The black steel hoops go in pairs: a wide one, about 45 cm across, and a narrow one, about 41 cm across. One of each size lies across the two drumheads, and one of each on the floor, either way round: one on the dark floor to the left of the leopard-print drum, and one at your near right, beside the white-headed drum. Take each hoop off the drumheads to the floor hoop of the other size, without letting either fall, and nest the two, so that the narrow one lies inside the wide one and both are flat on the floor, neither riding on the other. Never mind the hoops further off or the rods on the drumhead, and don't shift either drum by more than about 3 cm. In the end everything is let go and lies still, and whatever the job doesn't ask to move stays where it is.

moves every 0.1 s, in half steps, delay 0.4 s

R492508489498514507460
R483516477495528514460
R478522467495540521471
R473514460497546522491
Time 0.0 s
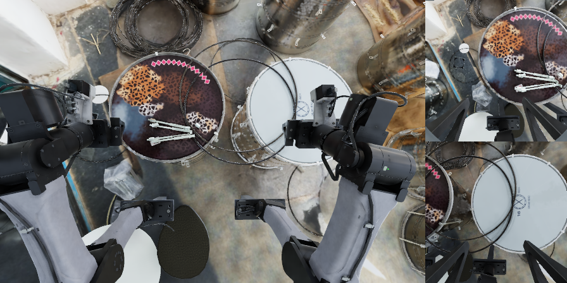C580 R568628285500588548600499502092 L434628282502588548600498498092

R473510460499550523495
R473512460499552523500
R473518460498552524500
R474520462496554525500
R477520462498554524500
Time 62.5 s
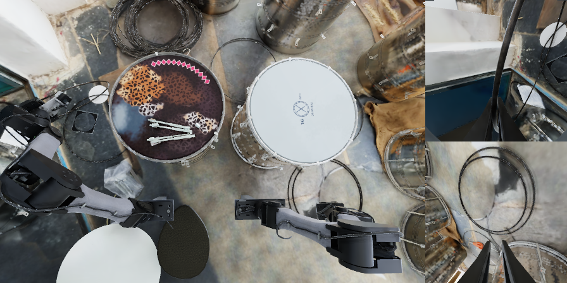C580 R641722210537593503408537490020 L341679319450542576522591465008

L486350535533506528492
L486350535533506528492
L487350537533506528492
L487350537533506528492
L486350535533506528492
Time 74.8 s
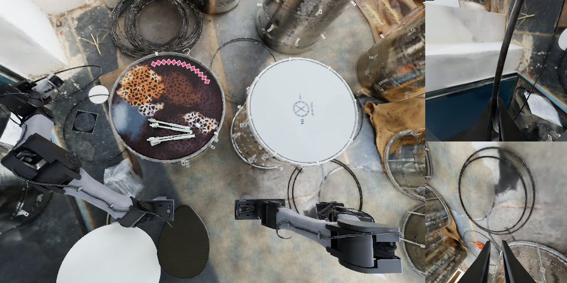C580 R641722210537593503408537490020 L331681338450538577521592468008

L505526486492500493500
L505526486492500493500
L505526486492500493500
L503524488492500493500
L502524489494500495500
L501522492494500495500
L501522492494500495500
L502522493494500495500
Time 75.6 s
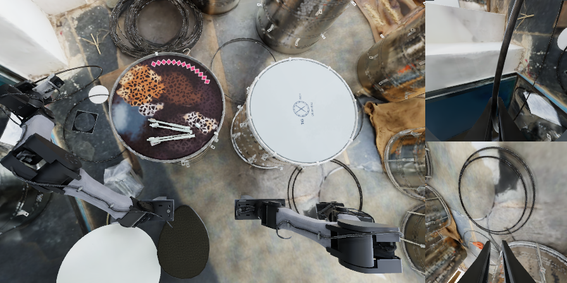C580 R641722210537593503408537490020 L331681337450539577521592468008

L501522492494500495500
L501522492494500495500
L501522492494500495500
L501522492494500495500
L501522492494500495500
L502522493494500495500
L502520493494500495500
L504520495494500495500
L504520495495500496500
L502520496495500496500
L502520496495500496500
L503520498495500496500
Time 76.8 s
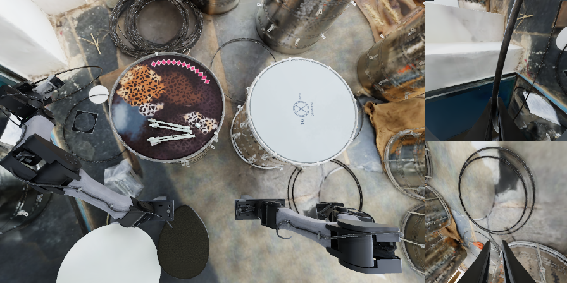C580 R641722210537593503408537490020 L331681336450539577522592467008

L503518498495500496500
L503518498495500496500
L503518498495500496500
L503518498495500496500
L516542481490500490500
L527566465484500485500
L532574462481500484500
L536588458477500479500
L543602454475502476500
L546610451472502476500
L556616444470502473500
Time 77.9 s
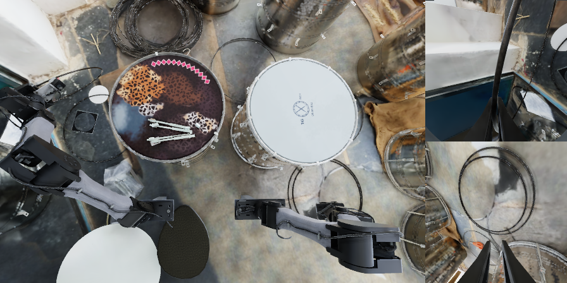C580 R641722210537593503408537490020 L333683333451542576524591465008

L564622438469502471500
L564616438470502473500
L561586438476502481500
L552546442484504489500
L544516448492504496500
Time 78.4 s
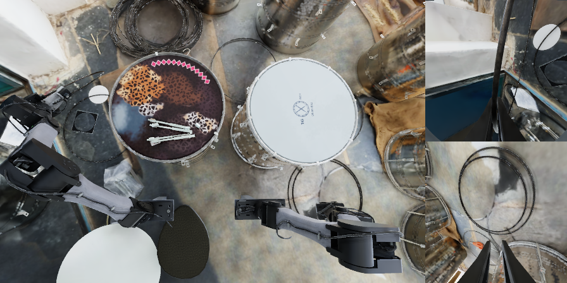C580 R641722210537593503408537490020 L339691325454553571531585457007

L536500451496504501500
L533496453496504501500
L531504455496504501500
L531514455494504499500
L534522452493504498500
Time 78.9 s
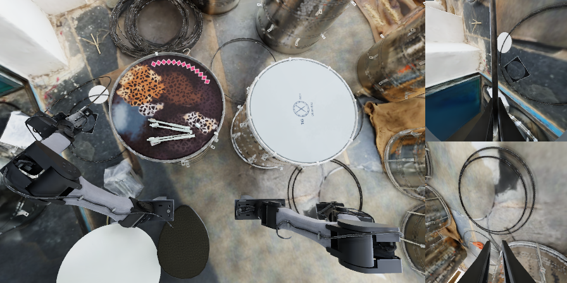C580 R641722210537593503408537490020 L353711310465572560545569443006

L534524455493504498500
L532526456493506498500
L532530456492506499500
L531530457492506499500
L532536456490504497500
